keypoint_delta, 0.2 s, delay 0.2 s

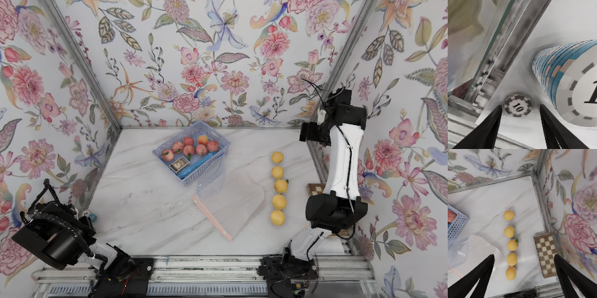R 344 563 513, 10 88 46, 98 0 -22, 92. L -565 866 259, -7 99 10, 82 0 57, 59. Camera 880, 0 77 64, 100 0 0

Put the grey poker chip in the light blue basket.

R500500500495500501504500499 L499502501495500499503500504
